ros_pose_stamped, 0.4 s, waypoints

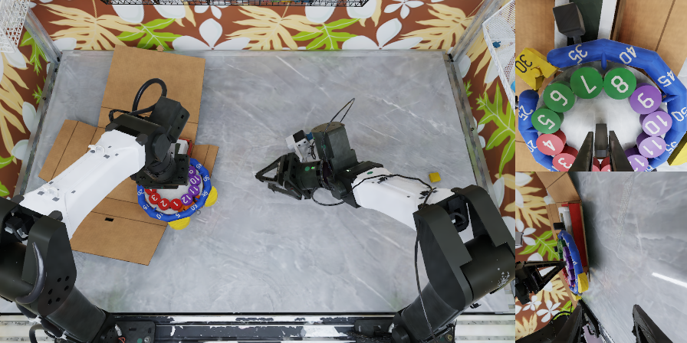R 323 -28 80, 13 83 -54, -13 -53 -84, 47. L 318 185 83, 9 1 -100, -1 -100 -1, 11. Camera -4 -2 854, 41 -1 -91, -1 -100 0
right_pose: {position: {x: 0.3233, y: -0.0281, z: 0.0799}, orientation: {x: -0.874, y: 0.090, z: -0.028, w: 0.476}}
right_gripper: {position: 0.0471}
left_pose: {position: {x: 0.3184, y: 0.1846, z: 0.0830}, orientation: {x: -0.999, y: 0.004, z: -0.045, w: 0.004}}
left_gripper: {position: 0.0107}

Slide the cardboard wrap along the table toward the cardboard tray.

right_pose: {position: {x: 0.3466, y: 0.0574, z: 0.0565}, orientation: {x: -0.868, y: 0.091, z: -0.053, w: 0.485}}
right_gripper: {position: 0.0479}
left_pose: {position: {x: 0.3759, y: 0.2873, z: 0.1080}, orientation: {x: -0.979, y: -0.190, z: -0.075, w: 0.020}}
left_gripper: {position: 0.0000}
